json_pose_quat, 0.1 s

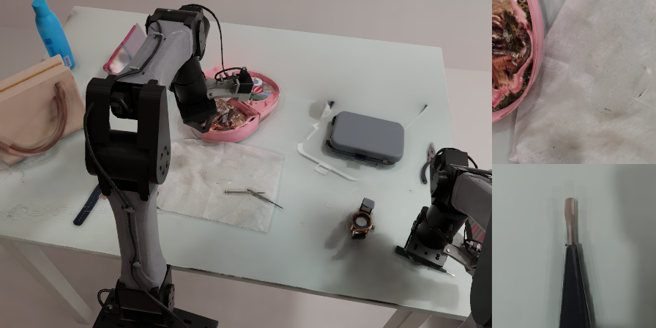R 267 -201 14, 0 -1 -100, -98 20 0, 17. L 371 267 124, 7 -11 -99, -82 -57 0, 21. Camera -188 -3 843, 55 18 -81, 30 -95 -1
{"right": {"position": [0.267, -0.201, 0.014], "rotation": [0.003, 0.631, -0.775, 0.003], "gripper": 0.017}, "left": {"position": [0.371, 0.267, 0.124], "rotation": [0.031, 0.883, -0.464, 0.058], "gripper": 0.021}}

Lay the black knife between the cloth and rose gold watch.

{"right": {"position": [0.267, -0.201, 0.021], "gripper": 0.012}, "left": {"position": [0.371, 0.268, 0.124], "rotation": [0.031, 0.883, -0.464, 0.057]}}
